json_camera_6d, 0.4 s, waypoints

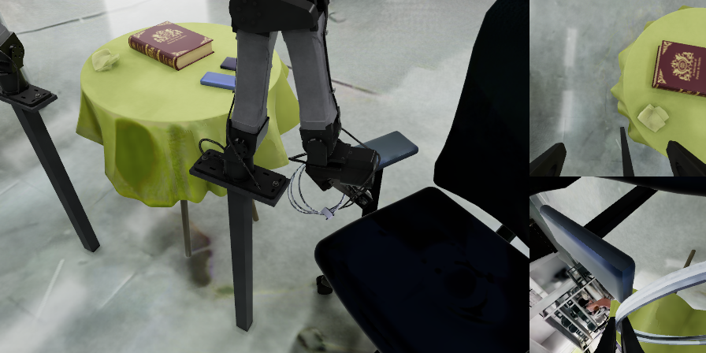R 171 -28 921, 35 -4 94, -68 68 28, 6. L -583 -635 1051, 22 32 92, 88 34 -33, 92. Camera 608, 2 -72 -70
{"right": {"position": [0.171, -0.028, 0.921], "rotation": [0.647, 0.734, -0.209, -0.678, 0.678, 0.283], "gripper": 0.006}, "left": {"position": [-0.583, -0.635, 1.051], "rotation": [0.414, -0.886, 0.207, 0.883, 0.336, -0.329], "gripper": 0.092}}

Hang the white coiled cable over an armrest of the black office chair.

{"right": {"position": [0.188, -0.045, 0.924], "rotation": [0.672, 0.689, -0.270, -0.585, 0.718, 0.376], "gripper": 0.000}, "left": {"position": [-0.583, -0.635, 1.051], "rotation": [0.415, -0.886, 0.206, 0.882, 0.336, -0.329], "gripper": 0.092}}
